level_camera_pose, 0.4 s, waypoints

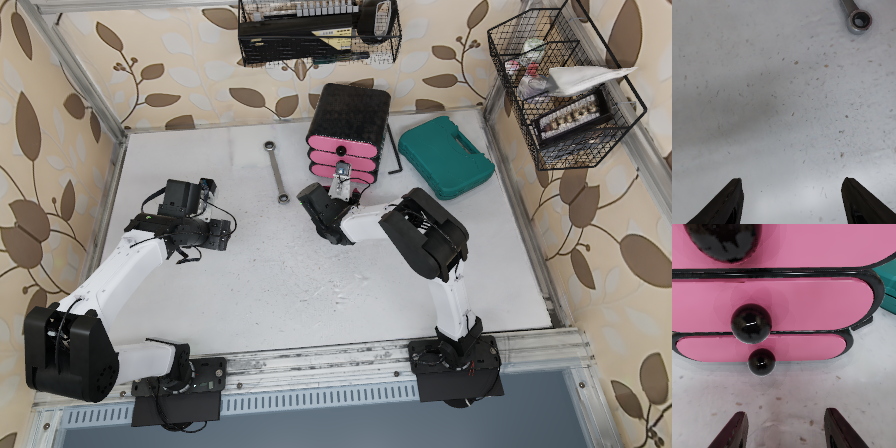R 10 894 616, 20 47 86, 97 0 -23, 47. L -299 840 467, 9 88 47, 98 0 -19, 65. Camera 969, -1 87 50, 100 1 0
R503724404520547586597500477047 L425710367509588547598500481065

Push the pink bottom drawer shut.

R503723402521548585597498477048
